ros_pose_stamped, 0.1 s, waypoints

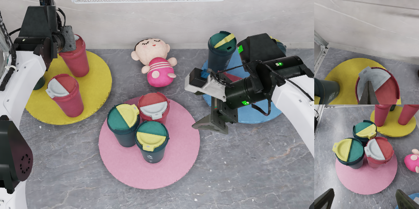R 359 -83 233, 6 74 -67, 100 -9 -1, 93. L 618 302 202, 75 13 -65, 18 -98 2, 0. Camera -4 -6 866, 51 3 -86, 1 -100 -2
right_pose: {position: {x: 0.3587, y: -0.0829, z: 0.2332}, orientation: {x: -0.675, y: -0.616, z: -0.295, w: 0.277}}
right_gripper: {position: 0.0926}
left_pose: {position: {x: 0.6182, y: 0.3018, z: 0.2024}, orientation: {x: -0.903, y: -0.087, z: -0.420, w: 0.031}}
left_gripper: {position: 0.0000}

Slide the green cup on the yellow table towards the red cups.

right_pose: {position: {x: 0.3580, y: -0.0827, z: 0.2334}, orientation: {x: -0.674, y: -0.614, z: -0.296, w: 0.285}}
right_gripper: {position: 0.0932}
left_pose: {position: {x: 0.5780, y: 0.3112, z: 0.2524}, orientation: {x: -0.873, y: -0.070, z: -0.482, w: 0.019}}
